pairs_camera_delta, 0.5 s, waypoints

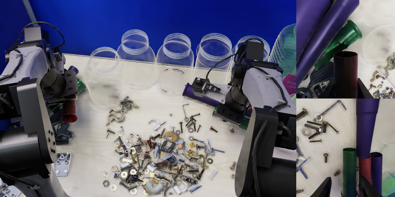R 214 35 854, -2 34 94, 46 -84 31, 49. L -219 -4 873, 15 33 93, 97 -24 -7, 31. Camera 811, 0 -53 -85

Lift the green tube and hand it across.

R: position x=+7 y=-1 z=+2 rotation rx=-0.3 ry=+1.5 rz=-0.1 grip=-1 | L: position x=+1 y=+7 z=+0 rotation rx=-2.1 ry=-0.1 rz=+0.4 grip=-31
